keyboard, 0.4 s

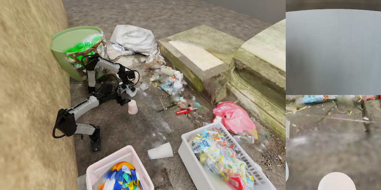R -127 807 659, 77 51 39, 44 3 -90, 94. L -146 980 878, 14 99 -4, -69 7 -72, 76. Camera 1034, 0 77 64, 100 0 0

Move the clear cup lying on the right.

L> f3 j1 x2
